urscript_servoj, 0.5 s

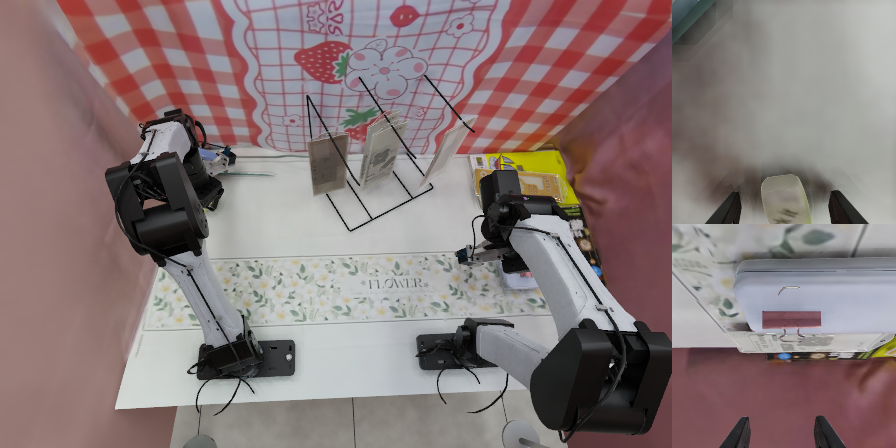R joints -5 70 45 -64 41 -92, 172 -356 130, -4 -66 -75, 100 -6 -1, 40. L joints 16 126 94 -61 -7 54, 376 360 22, -10 10 -99, -63 -78 -1, 54. Camera -30 55 799, 39 -3 -92, -4 -100 1
servoj([-0.0876, 1.2187, 0.7881, -1.1191, 0.7193, -1.6143]) # right
rq_move(148) # right
servoj([0.2803, 2.2052, 1.6361, -1.0727, -0.1175, 0.9491]) # left
rq_move(110) # left

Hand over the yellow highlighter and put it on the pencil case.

servoj([-0.0865, 1.2187, 0.7884, -1.1202, 0.7193, -1.6123]) # right
rq_move(146) # right
rq_move(159) # left
